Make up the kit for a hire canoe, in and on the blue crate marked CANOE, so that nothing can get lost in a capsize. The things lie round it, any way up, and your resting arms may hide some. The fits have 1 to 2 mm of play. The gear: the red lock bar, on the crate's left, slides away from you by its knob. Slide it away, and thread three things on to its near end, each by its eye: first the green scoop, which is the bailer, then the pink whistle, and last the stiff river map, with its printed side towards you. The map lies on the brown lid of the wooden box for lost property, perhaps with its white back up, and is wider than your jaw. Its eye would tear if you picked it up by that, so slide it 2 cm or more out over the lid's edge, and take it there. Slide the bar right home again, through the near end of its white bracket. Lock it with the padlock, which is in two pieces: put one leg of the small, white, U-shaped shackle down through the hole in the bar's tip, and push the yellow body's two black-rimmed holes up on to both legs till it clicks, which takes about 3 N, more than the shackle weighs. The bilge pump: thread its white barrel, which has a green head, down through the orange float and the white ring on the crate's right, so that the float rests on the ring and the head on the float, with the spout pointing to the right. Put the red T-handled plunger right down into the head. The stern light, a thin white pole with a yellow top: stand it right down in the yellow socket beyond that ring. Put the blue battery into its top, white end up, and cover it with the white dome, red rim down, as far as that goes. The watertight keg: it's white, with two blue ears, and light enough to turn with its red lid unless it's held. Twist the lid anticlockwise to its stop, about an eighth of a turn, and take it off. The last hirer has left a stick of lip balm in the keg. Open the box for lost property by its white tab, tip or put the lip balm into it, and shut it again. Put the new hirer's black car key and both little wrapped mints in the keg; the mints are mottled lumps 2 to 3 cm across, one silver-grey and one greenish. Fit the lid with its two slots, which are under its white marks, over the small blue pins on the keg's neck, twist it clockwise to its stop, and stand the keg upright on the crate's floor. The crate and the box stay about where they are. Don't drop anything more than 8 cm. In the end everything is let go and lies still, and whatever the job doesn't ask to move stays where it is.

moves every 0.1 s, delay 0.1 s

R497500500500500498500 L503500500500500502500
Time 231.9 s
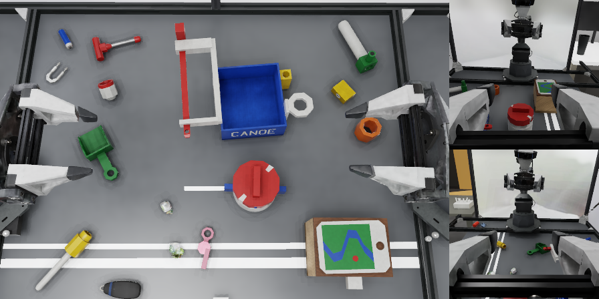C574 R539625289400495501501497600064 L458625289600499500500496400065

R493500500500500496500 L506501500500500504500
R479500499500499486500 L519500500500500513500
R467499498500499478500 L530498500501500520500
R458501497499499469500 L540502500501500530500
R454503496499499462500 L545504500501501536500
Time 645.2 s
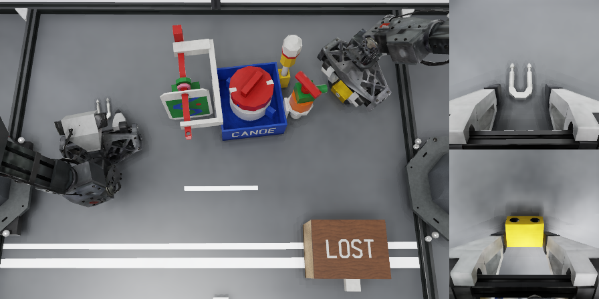C574 R562706341496600498562501422040 L434704329484549586598499519050

L500501500500500500460
L500501499499500500464
L500500500500500500474
L500501500500500500474
L500501500500500500474
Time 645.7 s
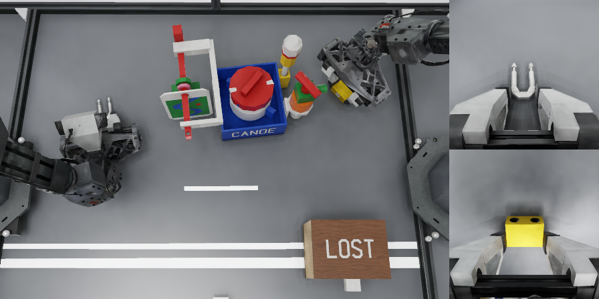C574 R562706341496600498562501422040 L434704329484549586598499519027

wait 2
R500498500 L500499500
R500496500 L500497500
R499487500 L500489500
R499479500 L500480499
R497466499502500498490 L500469499498495500490
R496458497503499495490 L500463498497492500490
R496448489507498490490 L504459494492483500490
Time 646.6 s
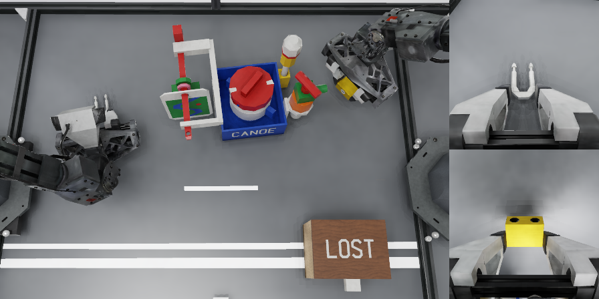C574 R563698340498600498561499421040 L434698329481550584598502521027

R496442483511497486490 L507457489487476500490
R498435482517499485490 L512454480479472499490
R502432484521500484490 L515453473472472498490
R504431487524503487490 L520451467467478496490
R505432488526504489490 L523450464464484494490
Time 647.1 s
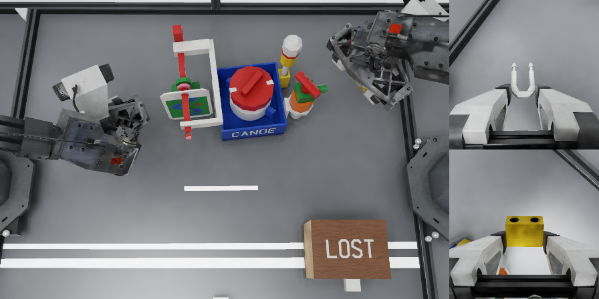C574 R564672332520596518560502420040 L437679321453569555585516551027

R496445488525498490490 L529454464462491490490
R487458487523492490490 L534458466461496487490
R470482482519481486490 L542467473462500482490
R457500478516473483490 L548474478463503478490
R448513472515468480490 L556475486466504473490
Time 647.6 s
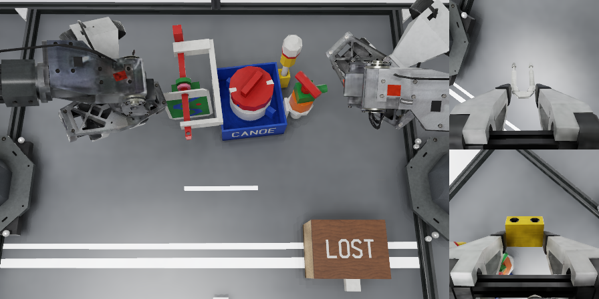C574 R559655325531580551571516432040 L450664307462592501584534542027

R445517469514466479490 L561475491468505470490
R442519469515468476490 L560474497472505469490
R440518471517470475490 L559472501475505468490
R440520473519474475490 L547481503482503474490
R440522472520476475490 L537489504488502479490
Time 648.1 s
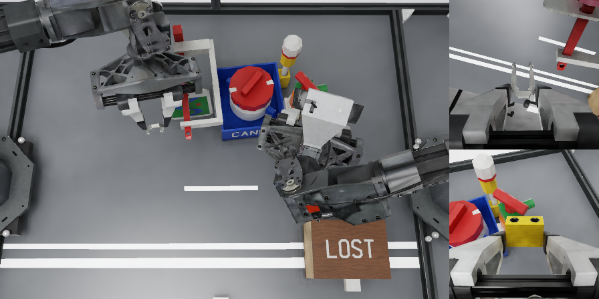C574 R535664312524556579597493475040 L472656305499591460597511522027

R442524472520478477490 L523500502494501487490
R444526471520480480490 L515505501497500493490
R443523478520482492490 L509505501499499496490
R441520485519483502490 L505504500
R437514494517484515490 L504501501
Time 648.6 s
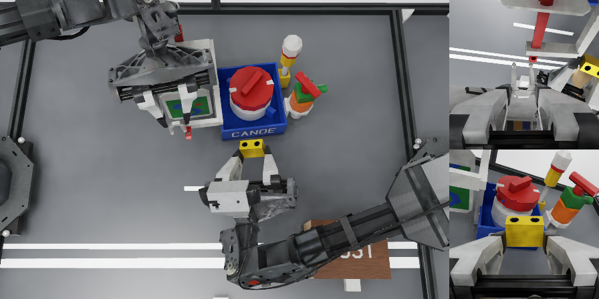C574 R510676301509526596594467500040 L479658306510587452598500521027

R433510501514483524490 L504499500
R439506502511484525490 L504498501
R447504504509486523490 L503497501
R464499504506491516490 L503497501
R477496503504494510490 L503497500
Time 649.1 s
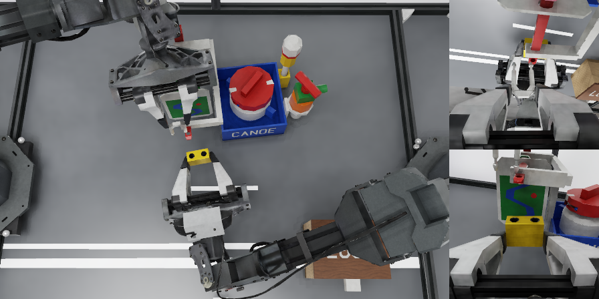C574 R487683301482507598598493518040 L479658306511587453598499521027

R487494501502497506490 L503497500
R493493501501499504490 L503497500
R496493501501500504490 L503498500
R496493501501500503490 L503498501
R496493501501500503490 L502498501
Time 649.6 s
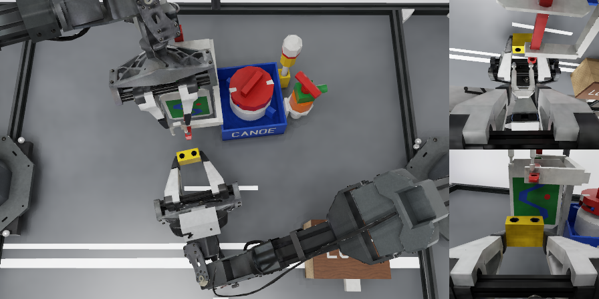C574 R483684301479504598598497522040 L480658306511587452598499521027

R497492501501500503490 L502498501
R497492501501500503490 L502498501
R497492501501500503490 L501499500
R497492501501500503490 L501499500
R497492501501500503490 L502498500
R497492501501500503490 L502498500
R497492501501500503490 L502498501
R497492501501500503490 L502498501
R498493501 L501499500
R498494501 L501499500
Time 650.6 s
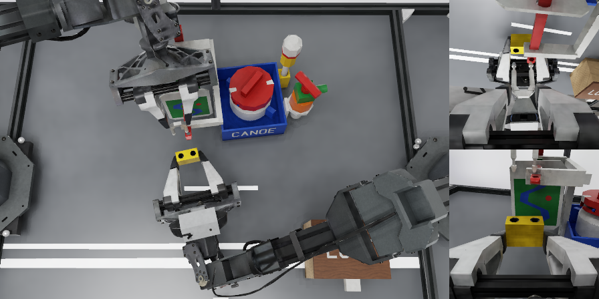C574 R483684301478503598598498522040 L480658306512587452598499521027

R498494501 L501499501
R498494501
R499495501
R499495501
R499495502
R499496502
R499496501
R499496501
R498496500
R499496500
R499497500
R500498500
R500498500
R500498500 L500500500
R500498500 L501501499
R500498500 L501503499
R500498500 L501505499499500500490
R500498500 L500505499
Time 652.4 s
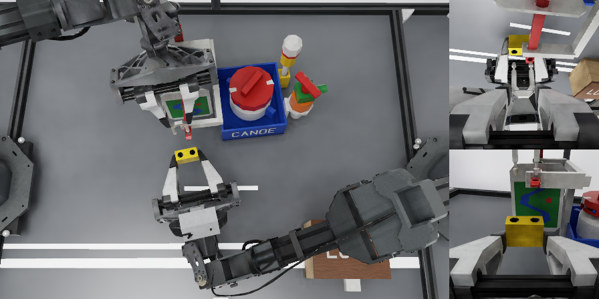C574 R482683301478502598598499522040 L480658306512587452598498521027

R499498500 L499506499
R499498500 L498507499
R499498500 L498507498
R499498500 L497508498
R499498500 L497509498
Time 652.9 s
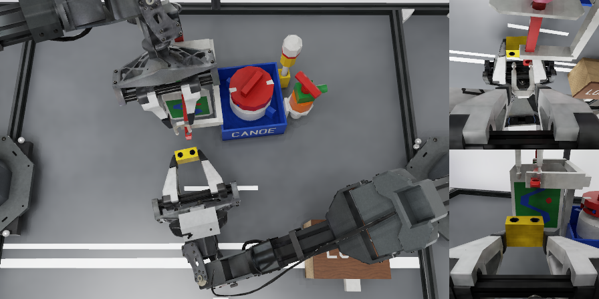C574 R482683301478502598598499522040 L481659306513587452598497521027

L498510498
L500500500500500500490
L500500500
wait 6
L498501500
L498501499
L497502499
L496502499
L495502499
L495502499
L500500500
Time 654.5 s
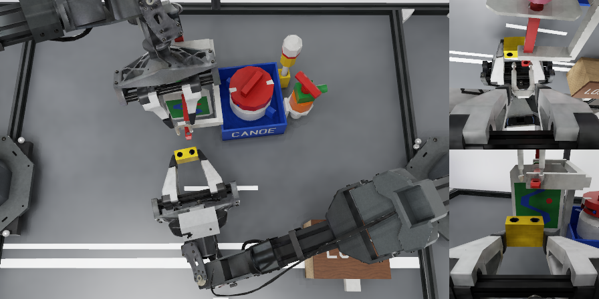C574 R482683301478502598598499522040 L481659306514586452598496522027

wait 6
L499500499
L498501499
L498501498
L497501498
L496501498
L495501498
L494502497
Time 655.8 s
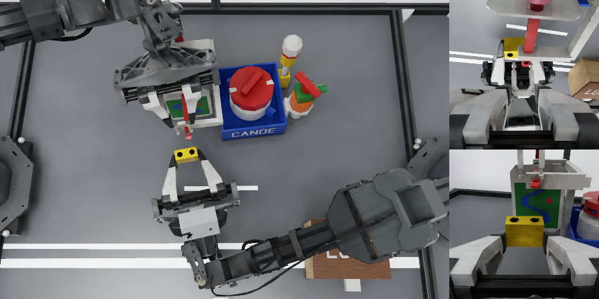C574 R482683301478502598598499522040 L481659307514587452598496521027

L494502497
L500500500
hold
hold
hold
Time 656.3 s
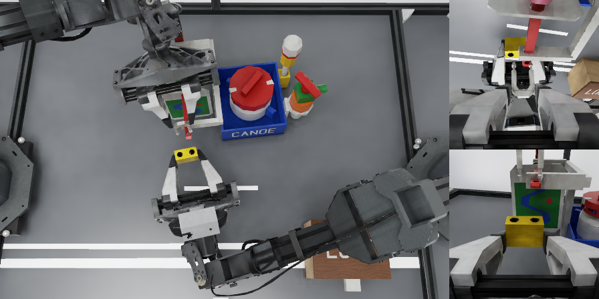C574 R482683301478502598598499522040 L481659306514587452598496521027

hold
L500501499
L499501499
hold
L497501499
L497501498
L496501498
L495501498
L500500500
L500500500
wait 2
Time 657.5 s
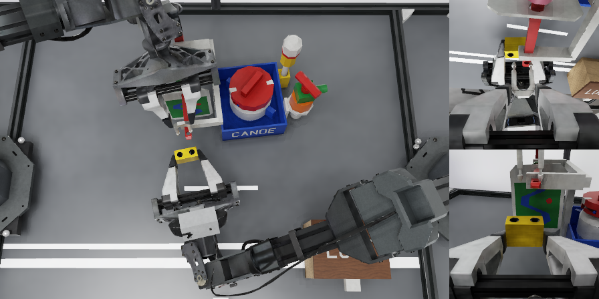C574 R482683301478502598598499522040 L481659307514587452598496521027

hold
L499498500
L498497499
L497495498501500501490
L497494498
L497494498
L498495498
L499495498
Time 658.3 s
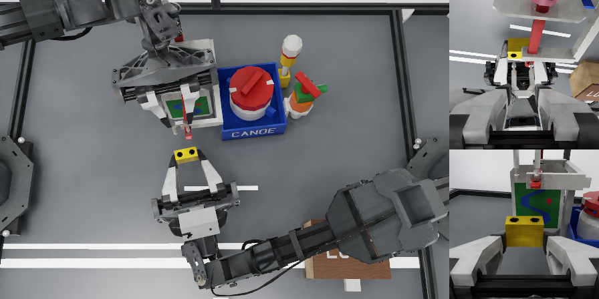C574 R482682301478502598598499522040 L480659307512587452598498522027

L499494498
L499494498
L499494498
L500494498
L500494498
L500494498
L499494499
L499494499
L500496499
L500497499
L500497499
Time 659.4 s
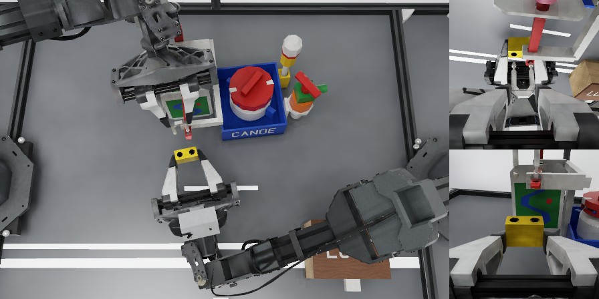C574 R482682301478502598598499522040 L480659307512587452598498522027

L500497499
L500497499
L500497499
L500498499
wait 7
L500501500
L500503499
L500504499
L500505499
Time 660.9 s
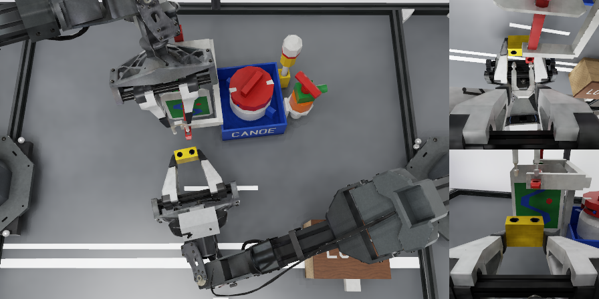C574 R482682301478502598598499522040 L480658306513587453598497521027

L499506499
L498507498
L498507498
L499508498
L498509498
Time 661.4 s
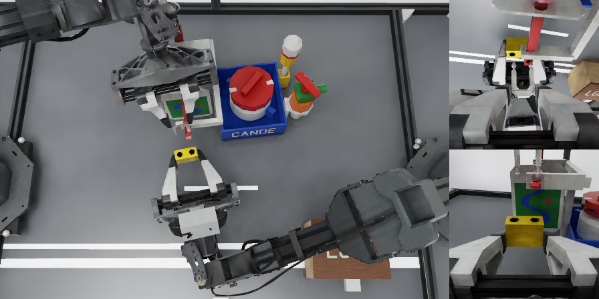C574 R482682301478502598598499522040 L480659306514587453597497522027

L498511498
L498513498
L500500500500500500490
L500500500
hold
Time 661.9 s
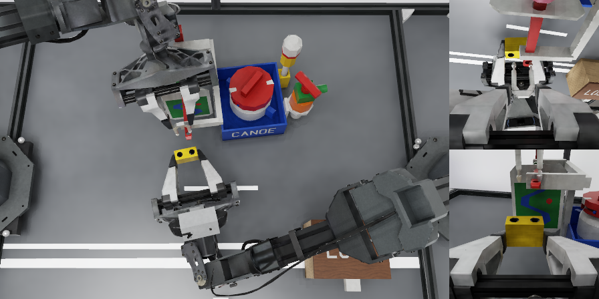C574 R482682301478502598598499522040 L481659306515587453597496522027

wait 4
L499502499
L498502499
L498502499
L497502499
L496502499
L496502498
L497502499
L497502499
L497502499
L497502499
L497502499
L497502499
L498502499
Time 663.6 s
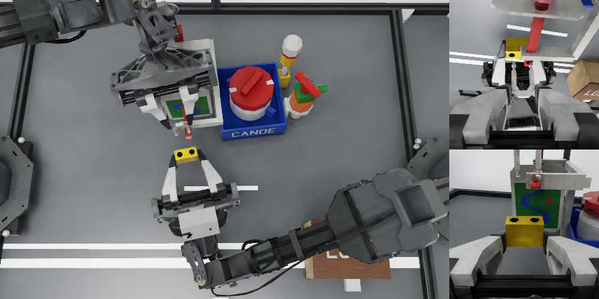C574 R482682301478502598598499522040 L480660306515587453597496523027

L498501500
L498501500
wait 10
L501501500
hold
L501502501
L501502501
L501502501
L500503501
L500503501
L500502500
L500502500
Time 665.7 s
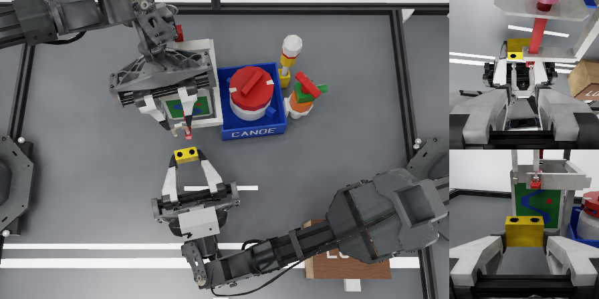C574 R482682301478502598598499522040 L480660306514587453597496522027

L500502500
L500502500
L500502500
L500502500
L500502500
L500502500
L500502500
hold
L500502501
hold
hold
hold
L501502500
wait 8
L501500501500500501490
L501502500
L501504500499501502490
L500506501
L500507501
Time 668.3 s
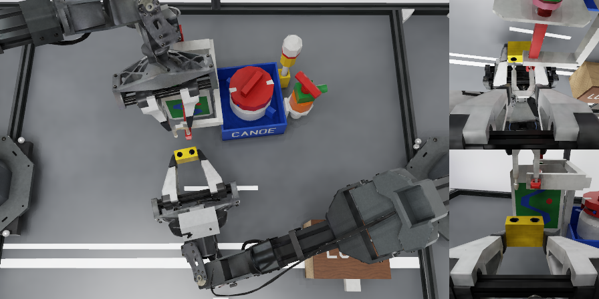C574 R482682301478502598598499522040 L480662306512587452598498522027

L500505500
L500506500
L499509500
L499509500
L499510499
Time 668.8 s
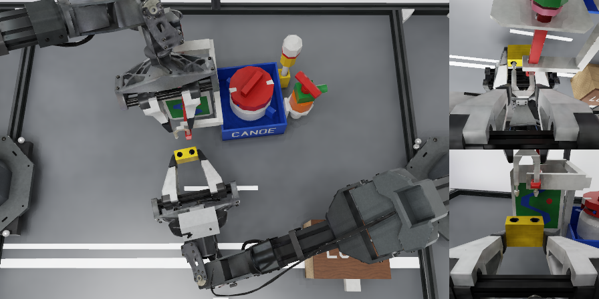C574 R482682301478502598598499522040 L480664306512587452598498521027

L499510499
L499508499
L499507500
L499506500
L499505499
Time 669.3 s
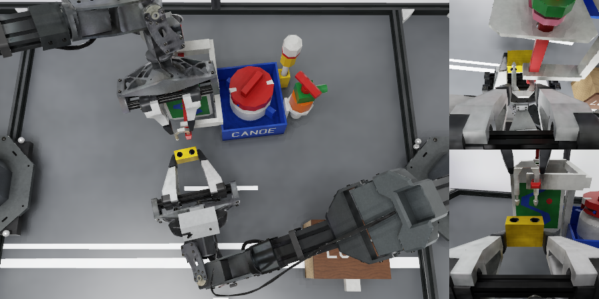C574 R482682301478502598598499522040 L480667306512587452598498521027

L499504499
L499502499
L499502499
L499502499
L499502499
L499502499
L499502499
L499502499
hold
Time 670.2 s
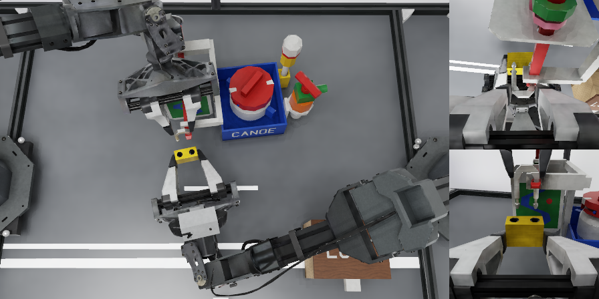C574 R482682301478502598598499522040 L480667306512587453598498521027

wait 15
R500500501
R500502503
R499502506
R498504510499500500490
R498505513
R499505512
R500504508
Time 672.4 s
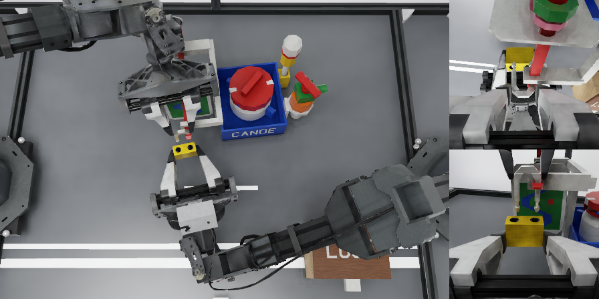C574 R481683304478503598598500522040 L480668306512587452598498521027

R501503507
R500502507
R500500506
R501499505
R501498504
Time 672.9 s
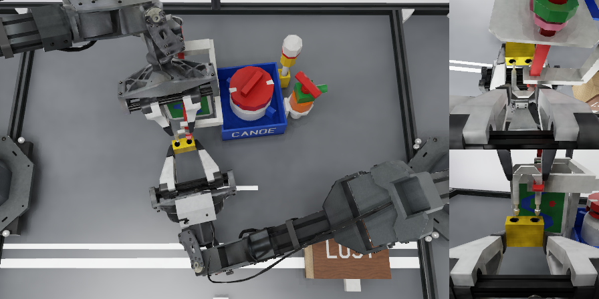C574 R481683307478503598598499522040 L480668306512587452598498521027

R501497502
R501497501
R501498501
hold
hold
hold
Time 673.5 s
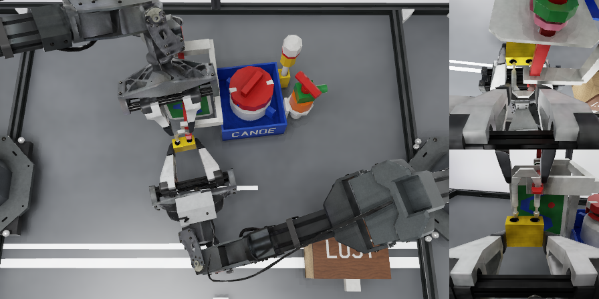C574 R481683307478503598598499522040 L480668306512587452598498521027

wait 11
R500499500
R500498500
R500496500
R500497501
R500497501
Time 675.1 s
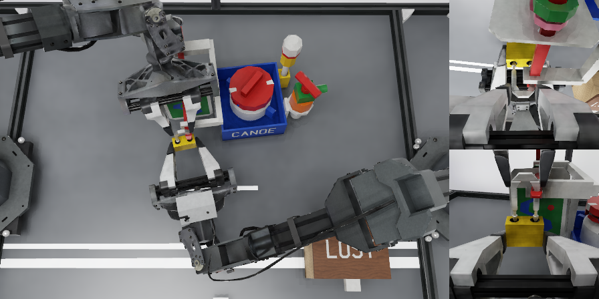C574 R481682307478503598598500522040 L480668306512587452598498521027

R500497501
R500496500499500499490
R500495500
R500493500
R499491500
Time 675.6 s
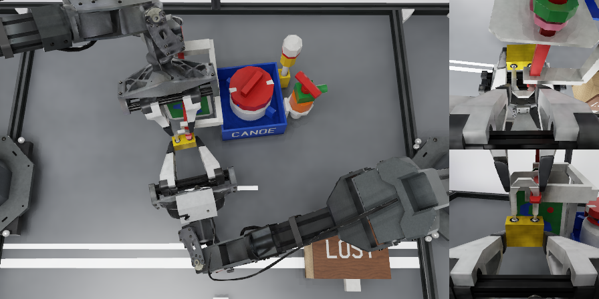C574 R481680307478504598598500522040 L480668306512587452598498521027

R499491500
R499493500
R500492500
R500491500
R500491500
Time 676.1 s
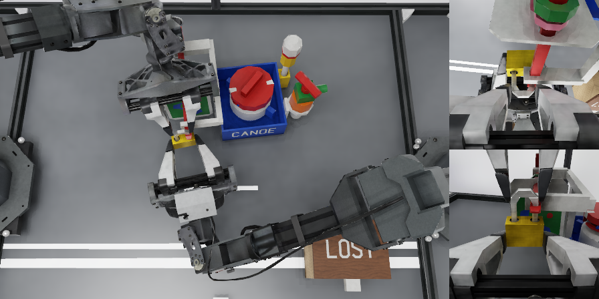C574 R481678307478504598598500522040 L480668306512587452598499521027

R499493500
R500495500
R499496500
R499496501
R499496500
R499496500
R499496500
R499496500
R499496500
R499496500
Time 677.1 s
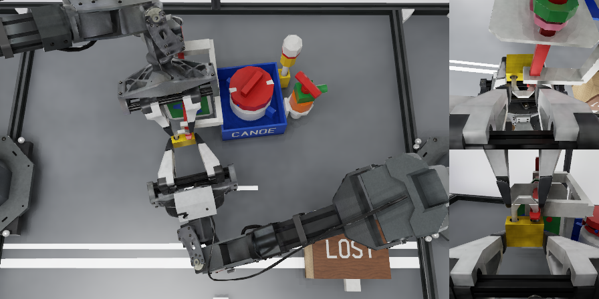C574 R481676307478504598598499522040 L480668306512587452598498521027

R499496501
R499496501
R499496501
R499497501
R499498501
R499500501
R499502501
R499504501
R499506501
R499507501
R499507500
R499507500
R499507500
R499507500
R499507500
R499507500
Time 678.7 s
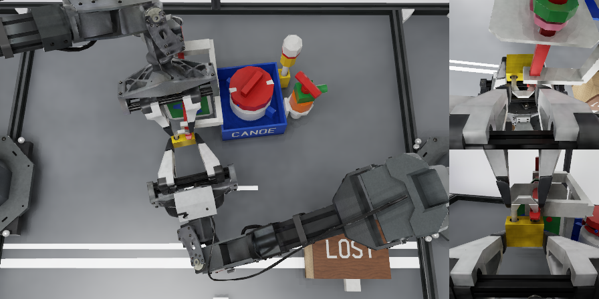C574 R481676307478504598598500522040 L480668306512587452598498521027

R500506501
R500506501
R500506501
R500506501
R500506501
R500506501
R500505501
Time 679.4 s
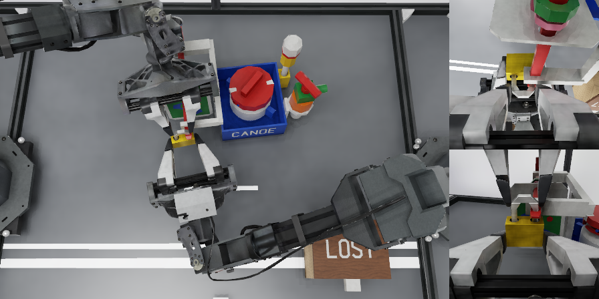C574 R481677307478503598598500522040 L480668306511587452598499521027

R500504501
R501503501
R501503501
R501503501
R501503501
R501503501
R501503501
R501503501
R500503501
R500503501
R501503501
R501503501
R500501501500500500514 L500500500500500500514
R500500501500500500513 L500499500500500500507
R500500501500500500511
R500497499
R500497497 L499498500
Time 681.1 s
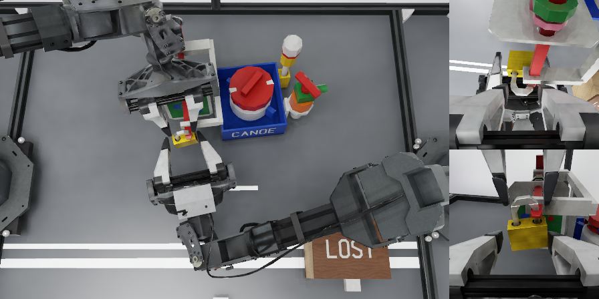C574 R481678308478504598598500522051 L480668306512587452598498521034

R500497497 L499497501
R501496494 L498490505
R501496492 L497483509
R503495485 L496476513
R505495479 L494471515
R508491472500499500509 L490467514501499498513
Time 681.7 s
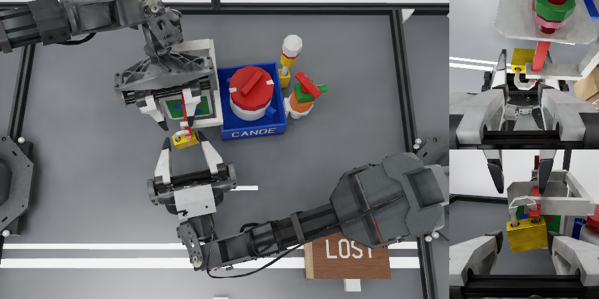C574 R481677308479504598598500521051 L479664308510587451598500520033

R511487468500498500509 L486463514501499498513
R518480472500499501505 L484463512502499498508
R523473477 L484465512
R527471483 L489473509
R527473488 L493480507
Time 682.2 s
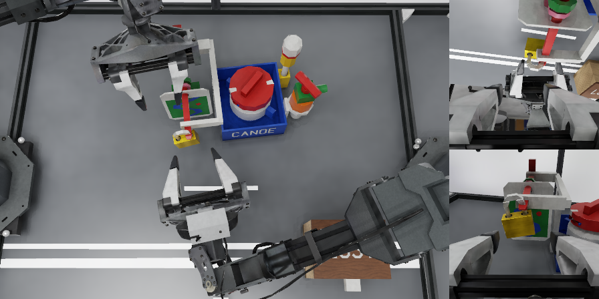C574 R487674299479504598598499521060 L473653313510587452598500520046

R524477491 L496486504
R520480493 L498488503
R517484494 L499490503
R515486494 L499490503
R513487494 L499490502
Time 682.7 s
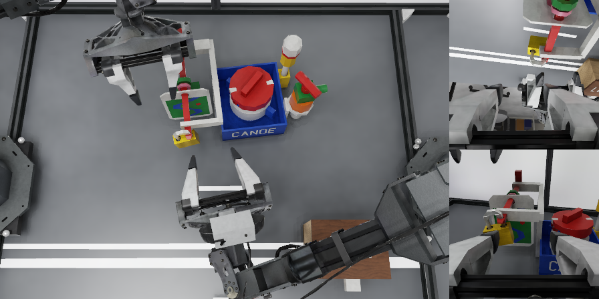C574 R495667297479504598598500521060 L472651313510587452598500520046

R512488494 L499490502
R511489494 L499491502
R508490494 L499492502
R508490494 L499492502
R510490495 L499492502
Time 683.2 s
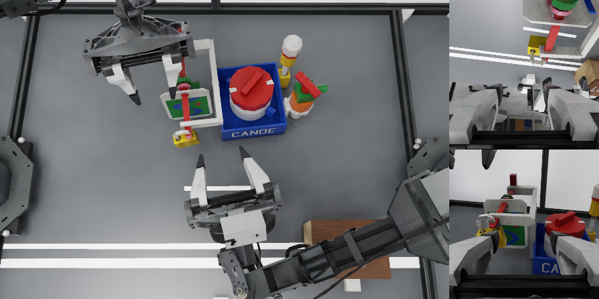C574 R499665297479504598598500521060 L472651313510587452598500520046

R508491494 L499492502
R506493494 L499492502
R505494494 L500493503
R504494494 L500495502
R504494495 L501497501
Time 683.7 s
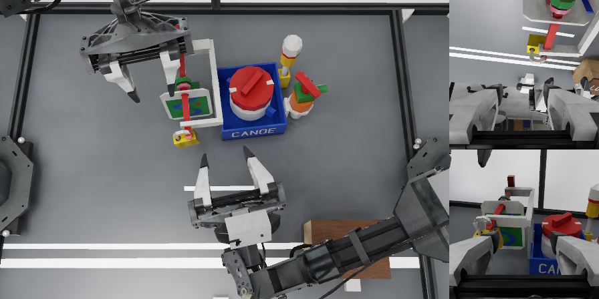C574 R500664297479504598598500521060 L472649314511587452598499521046

R504494495
R503494495
R503494495
R503494495
R503494495
R503494495
R503496495
R502497497
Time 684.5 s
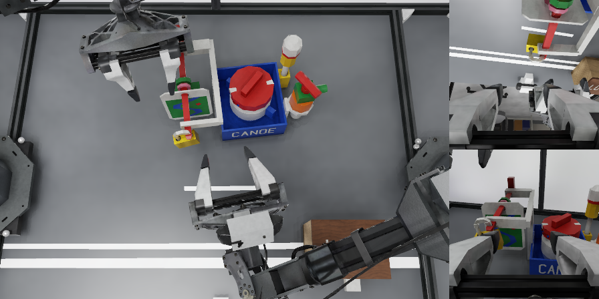C574 R500663296478504598598500522060 L472649314512587453598498521046

hold
hold
hold
hold
hold
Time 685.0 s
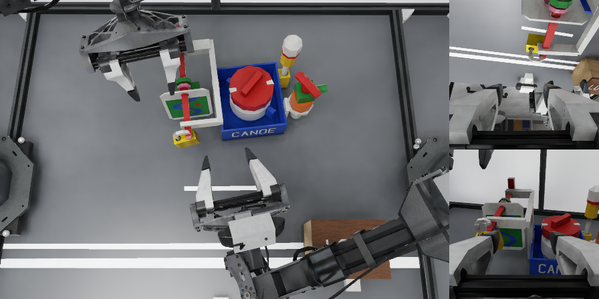C574 R501663296478504598598501522060 L472649314512587453598498521046

hold
hold
hold
hold
hold
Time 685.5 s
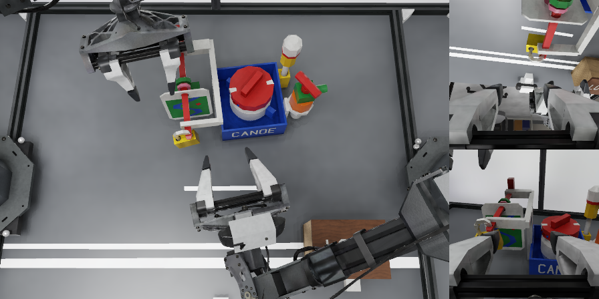C574 R501663296478504598598501522060 L472649314512587453598498521046

hold
hold
hold
hold
hold
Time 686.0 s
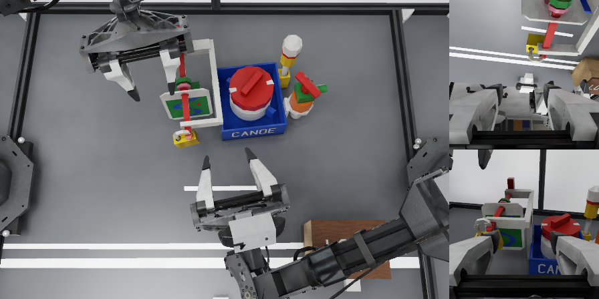C574 R501663296478504598598501522060 L472649314512587453598498521046

done
